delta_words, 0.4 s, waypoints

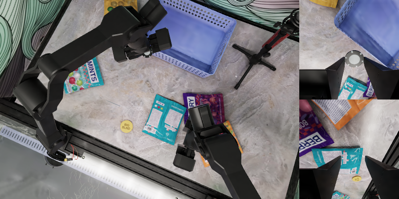R 113 686 -9, -24 97 6, -35 -3 -93, 48. L -14 635 291, 19 97 17, 96 -22 19, 35. Camera 761, 0 98 18, 100 0 0

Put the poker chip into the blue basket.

R right 0 open 1 L right 91 down 29 away 72 tipaway 14 cw 21 tipright 3 close 35
